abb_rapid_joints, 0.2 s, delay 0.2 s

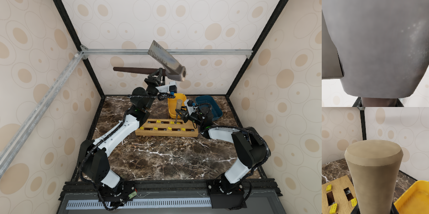R joints 21 97 45 48 -30 -2, 410 -58 220, 63 77 -6, 77 -63 -1, 31. L joints -33 89 76 36 -4 80, 418 54 498, 81 -43 41, 25 -38 -89, 33. Camera -127 72 886, 64 -2 -77, -2 -100 1
T_ROB_R: MoveAbsJ [21.4,97.5,45.3,48.1,-29.6,-2.0], vmax, fine, tool0;
T_ROB_R: g_MoveTo 31.3;
T_ROB_L: MoveAbsJ [-33.0,88.6,76.3,36.4,-4.2,79.5], vmax, fine, tool0;
T_ROB_L: g_MoveTo 32.7;

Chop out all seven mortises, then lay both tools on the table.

T_ROB_R: MoveAbsJ [21.4,97.5,45.3,48.1,-29.6,-1.9], vmax, fine, tool0;
T_ROB_R: g_MoveTo 0.0;
T_ROB_L: MoveAbsJ [-33.0,89.0,74.5,42.4,-3.8,80.1], vmax, fine, tool0;
T_ROB_L: g_MoveTo 0.0;
